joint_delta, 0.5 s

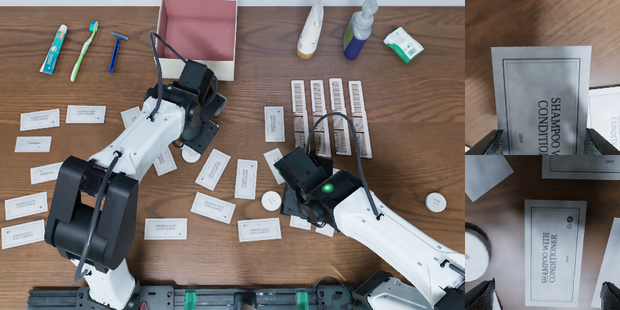R joints 37 79 43 -47 8 47, 204 -129 59, 18 -3 -98, -20 -98 0, 62. L joints -22 109 76 -47 2 12, 358 107 61, 15 -9 -98, -54 -84 -1, 46. Camera 30 35 891, 32 -1 -95, 0 -100 1

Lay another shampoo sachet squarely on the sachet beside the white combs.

R500500500500500500501 L390597665438445247494
